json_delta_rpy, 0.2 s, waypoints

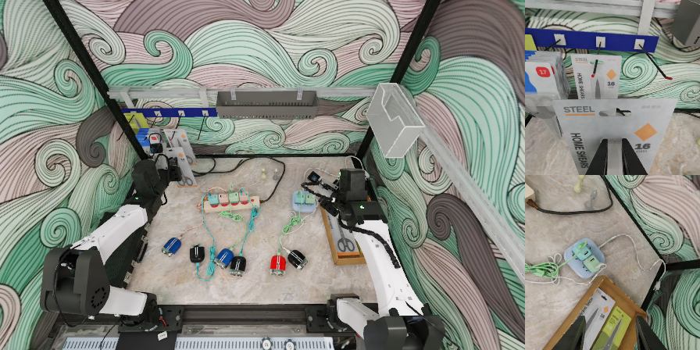R 338 -288 247, 72 7 -69, 56 -64 52, 46. L 472 273 275, 98 -4 -21, -3 -100 6, 12. Camera -108 -69 883, 64 1 -77, 0 -100 -1

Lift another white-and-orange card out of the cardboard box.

{"right": {"position": {"x": -11.0, "y": -25.4, "z": -16.6}, "rotation": {"roll": 3.3, "pitch": 9.3, "yaw": -7.6}, "grip": 0.48}, "left": {"position": {"x": 16.8, "y": 14.7, "z": -4.4}, "rotation": {"roll": 4.1, "pitch": -3.8, "yaw": -0.4}, "grip": 0.07}}
